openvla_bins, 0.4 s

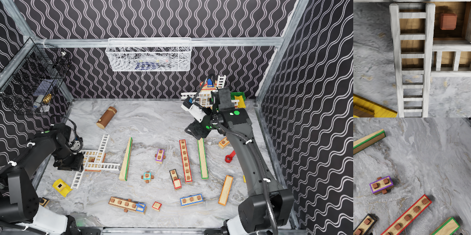R 62 28 783, -55 12 83, 58 -65 48, 70. L -445 227 882, 1 62 78, 100 4 -4, 45. Camera 914, -1 -62 -79

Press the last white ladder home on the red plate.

128 128 128 128 128 128 188 130 118 123 125 128 127 110
